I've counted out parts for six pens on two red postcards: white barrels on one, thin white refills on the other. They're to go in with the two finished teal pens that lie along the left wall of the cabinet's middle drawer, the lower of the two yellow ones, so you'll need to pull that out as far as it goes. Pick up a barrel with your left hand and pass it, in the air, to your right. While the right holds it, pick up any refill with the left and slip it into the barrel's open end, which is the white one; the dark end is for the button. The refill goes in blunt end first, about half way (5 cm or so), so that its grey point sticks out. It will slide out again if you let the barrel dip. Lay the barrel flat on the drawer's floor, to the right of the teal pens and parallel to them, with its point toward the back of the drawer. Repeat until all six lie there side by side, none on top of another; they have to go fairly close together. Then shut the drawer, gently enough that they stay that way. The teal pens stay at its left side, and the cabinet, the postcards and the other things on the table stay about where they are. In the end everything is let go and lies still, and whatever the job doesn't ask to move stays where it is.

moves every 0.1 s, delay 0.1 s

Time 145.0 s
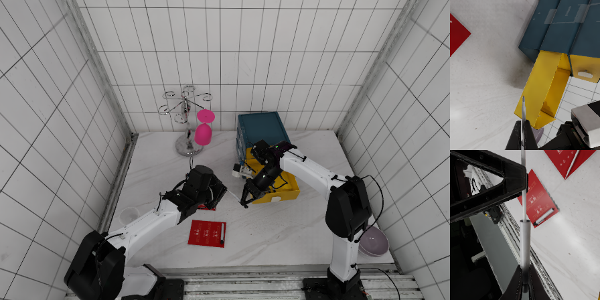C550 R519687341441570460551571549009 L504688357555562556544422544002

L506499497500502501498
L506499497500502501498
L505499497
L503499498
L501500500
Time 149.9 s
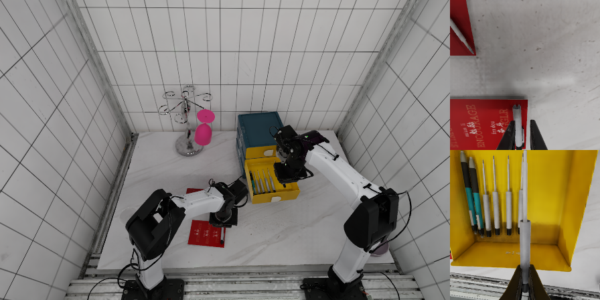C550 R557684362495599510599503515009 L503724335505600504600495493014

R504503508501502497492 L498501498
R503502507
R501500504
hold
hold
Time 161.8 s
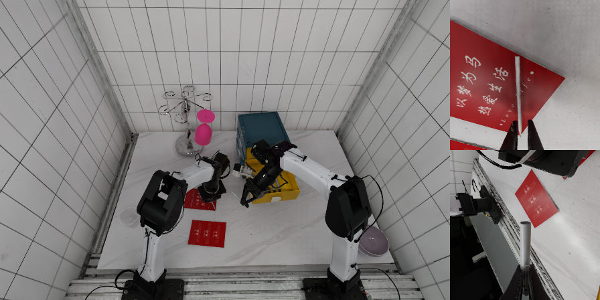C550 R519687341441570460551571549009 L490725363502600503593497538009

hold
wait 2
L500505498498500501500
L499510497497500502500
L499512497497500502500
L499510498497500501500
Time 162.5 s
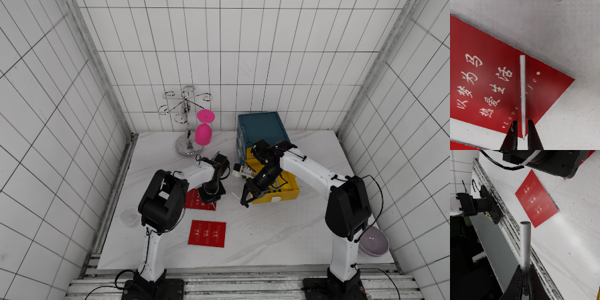C550 R519687341441570460551571549009 L489727362501600501593499538009

L501504499
L501504499
L500504499
L501504499
L501504499
L501504499
L501503499499500500491
L500503499499500500491
L500504499
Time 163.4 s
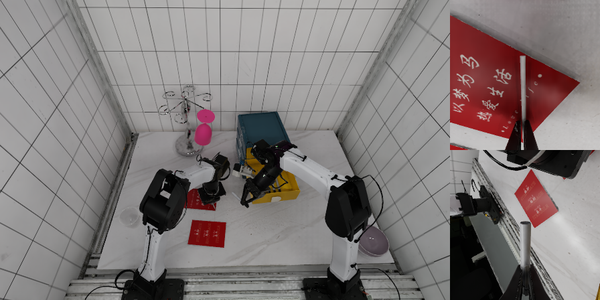C550 R519687341441570460551571549009 L489728362500600499593500538002

L500503499
L499503499
L499503499
L499503499
L501494501502500499498
L502485504504500498498
L501477504505504497498
L500469504506508496498
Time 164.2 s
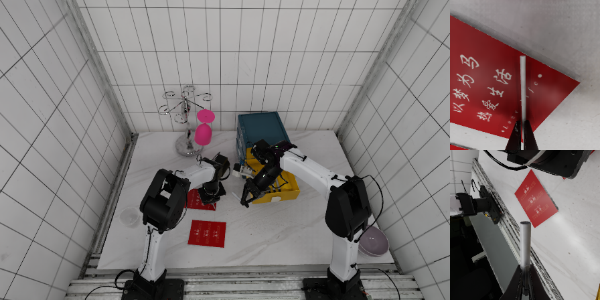C550 R519687341441570460551571549009 L489728362500600499593500537002

L498464504510520495498
L496459504514531492498
L496459505518540492498
L498460509521545491498
L502462513523548492498
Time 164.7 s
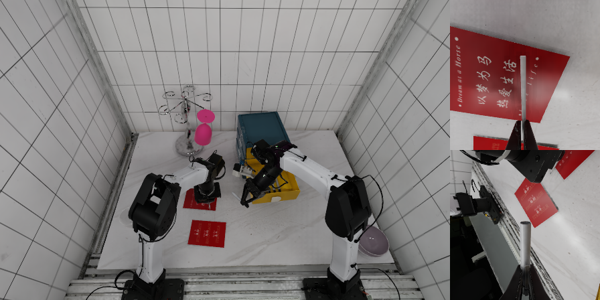C550 R519687341441570460551571549009 L486722360503600503599497515002

L504463514524550492498
L506462515526551494498
L507461515527551495498
L509460515529551496498
L510460515531550497498
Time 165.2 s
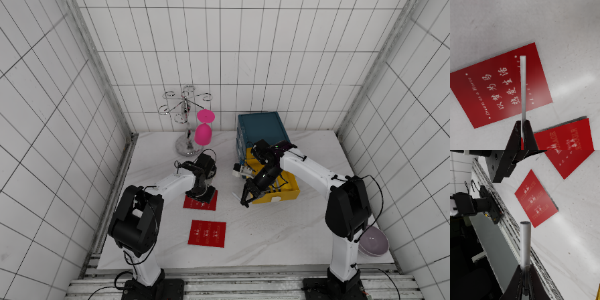C550 R519687341441570460551571549009 L482715360514597518588496453002

L511460515532550499498
L513458516533549500498
L514457517535548501498
L515456517536547502498
L515456516537546504498
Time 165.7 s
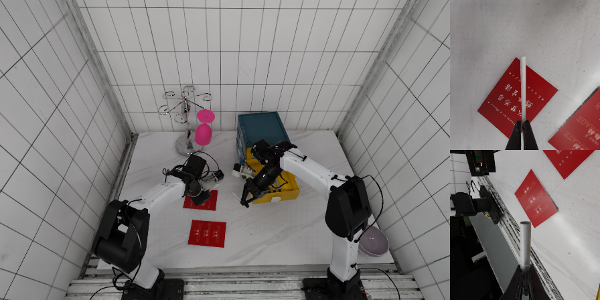C550 R519687341441570460551571549009 L482709361524592531553514416002

L517454517539546505498
L518454517540545506498
L519453516541543507498
L520452516542542509498
L521450515543540510498
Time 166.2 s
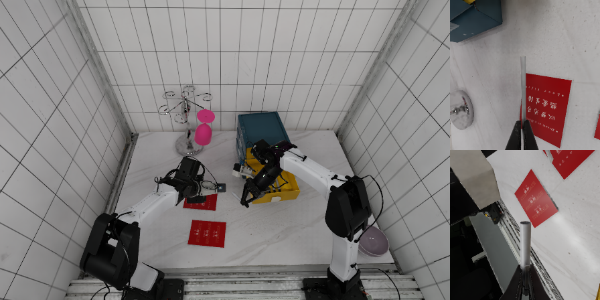C550 R519687341441570460551571549009 L484702363535582545497549413002

L523452511540535508498
L526454506536530506498
L528459499528522502498
L530463494521515499498
L523467496516509496498
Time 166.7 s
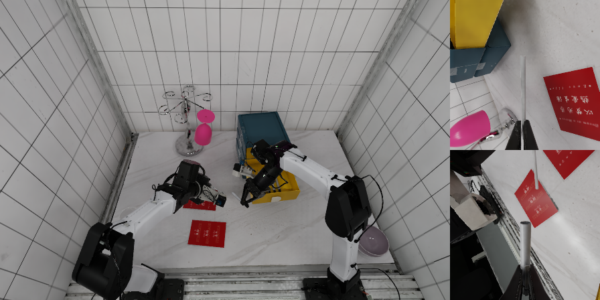C550 R519687341441570460551571549009 L489696364542573554460569439002

L514469501513504495498
L508471505511502494498
L507471505510501494498
L508471505510502494498
L508472505510502494498
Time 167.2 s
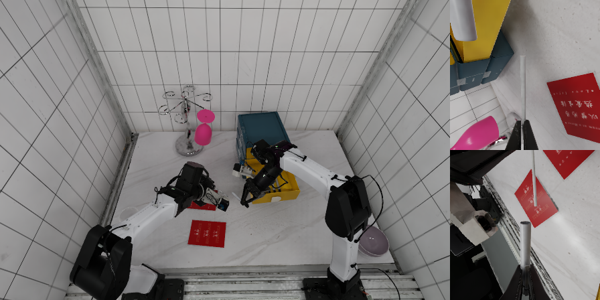C550 R519687341441570460551571549009 L492695363544571555457571444002

L508475504509502494498
L507483503506501496498
L505492501502501497498
L503498499
hold
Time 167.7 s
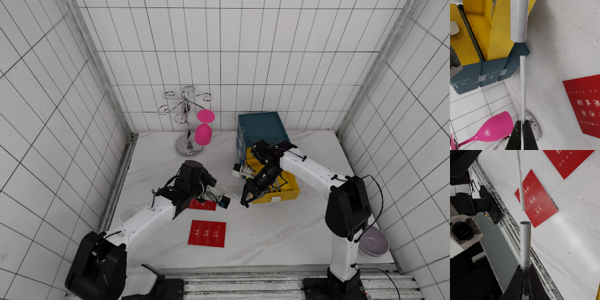C550 R519687341441570460551571549009 L494688364547564561459577451002

hold
hold
hold
hold
hold
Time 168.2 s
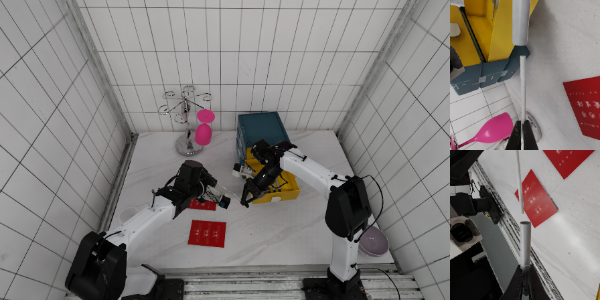C550 R519687341441570460551571549009 L494688364548564560460577451002

hold
L499501501500498500498
L499501501499496500498
L501501500500497500498
L504501498500499501498
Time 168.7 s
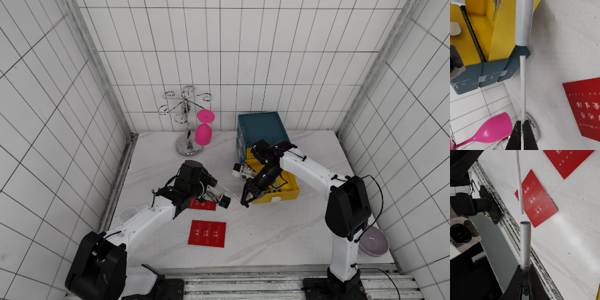C550 R519687341441570460551571549009 L494688364548564560462577449002

L506500497
L506500497501501501498
L505500497
L506500496501502501498
L507500496
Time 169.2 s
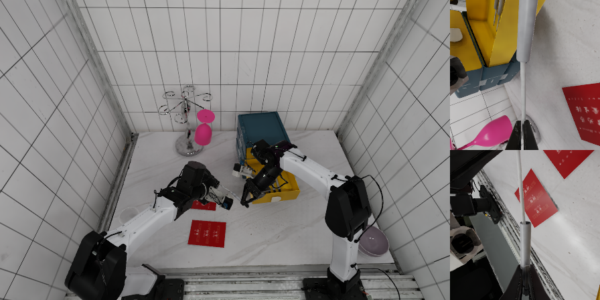C550 R519687341441570460551571549009 L496688362549564560461577450002

L506500497
L506500497501502501498
L505500497501502502498
L506500497501503502498
L508500496501503502498
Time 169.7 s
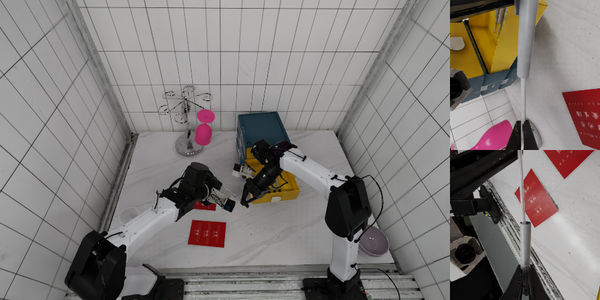C550 R519687341441570460551571549009 L499688361551564558460577451002

L508500496501504502498
L508500497501504502498
L508500497501504502498
L509500496501505502498
L510500496501505502498
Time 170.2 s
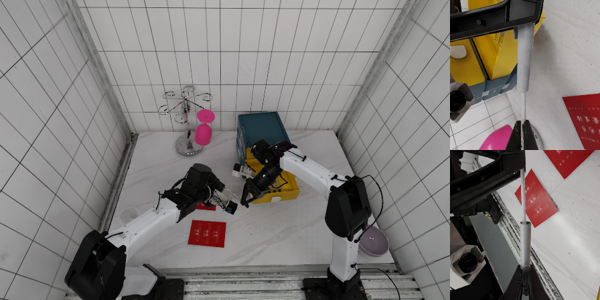C550 R519687341441570460551571549009 L502688359553564556458577452002

L510499496501505502498
L510500495501505501498
L510500496501505501498
L510500495501505501498
L510500495501505501498
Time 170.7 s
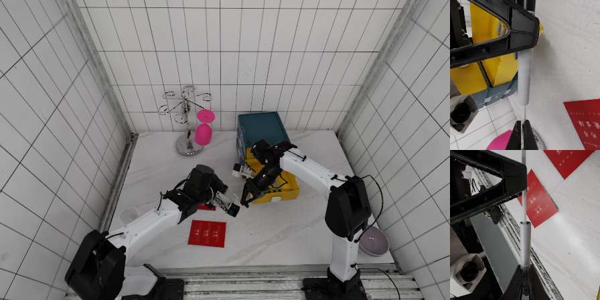C550 R519687341441570460551571549009 L505688357555563554456577454002

L510500495501505502498
L507500497501504502498
L505500499501503502498
L503500501
L503500501
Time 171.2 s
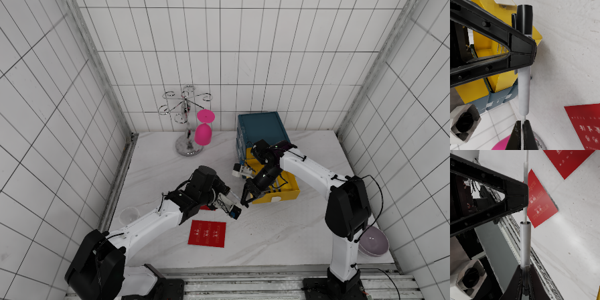C550 R519687341441570460551571549009 L506688355557563553455577456002

L503501501
L503501501
L502501500
hold
hold
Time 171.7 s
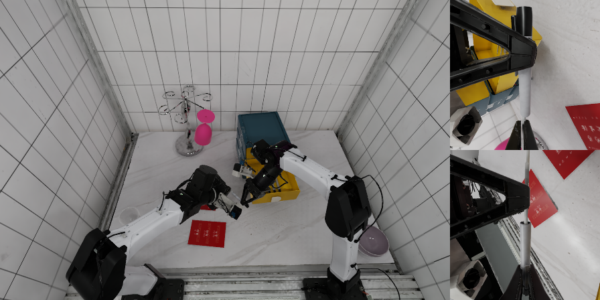C550 R519687341441570460551571549009 L507688356556564552453577457002

hold
hold
L500500501500500500514
L500500501500500500513
L500500501500500499510
hold
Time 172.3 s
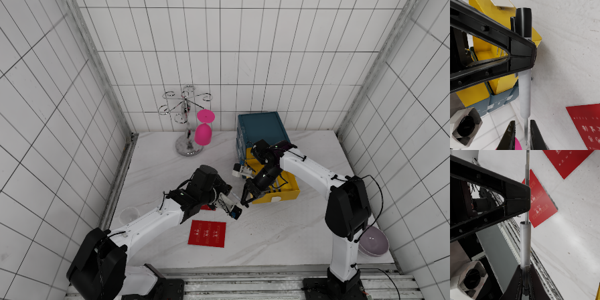C550 R519687341441571460551570549009 L507688356557564552452577457014

hold
hold
L494495496
L489490491
L478486483500500500540
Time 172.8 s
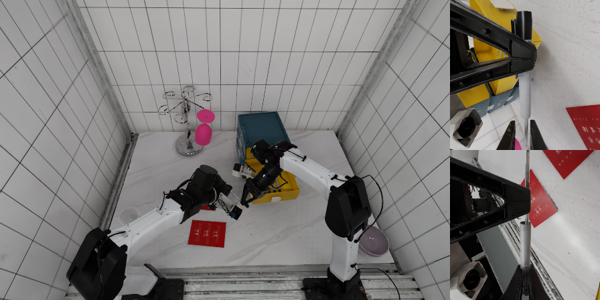C550 R519687341441571460551570549009 L508687355557564552453577457014

L467483477500499500540
L468490479499499501527
R503496501501501499492 L465502477497500503506
R507492503503503498492 L462512476496501504500
R509489504503504497492 L460516475495501504500
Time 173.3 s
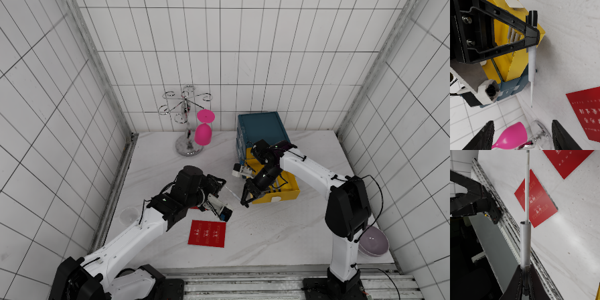C550 R519687341441571460551570549009 L498679350558560555455580460059

R516484507506507493492 L459512473496502503500
R524478511509510491492 L461509473496503502500
R525477511510510491492 L468511476496503502500
R532477514512512488492 L475512476496504502500
R537482516512514486492 L480514477495505501500
